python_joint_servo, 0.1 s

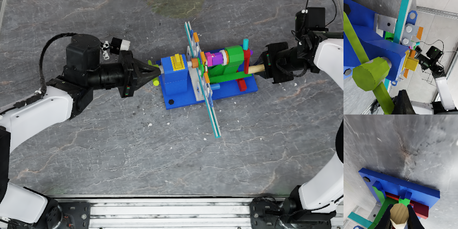R joints -2 107 70 -37 -24 75, 396 -252 58, 26 40 -88, -91 -19 -35, 20. L joints -22 95 46 17 48 -78, 339 38 150, 26 -90 -34, 31 -25 92, 0. Camera 3 6 815, 32 -1 -95, -1 -100 1
right.servo_j([-0.035, 1.873, 1.227, -0.648, -0.420, 1.315])
right.gripper.move(0.020)
left.servo_j([-0.378, 1.656, 0.796, 0.296, 0.829, -1.356])
left.gripper.move(0.000)

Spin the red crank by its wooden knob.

right.servo_j([-0.054, 1.754, 1.246, -0.809, -0.427, 1.291])
right.gripper.move(0.016)
left.servo_j([-0.385, 1.648, 0.762, 0.326, 0.825, -1.361])
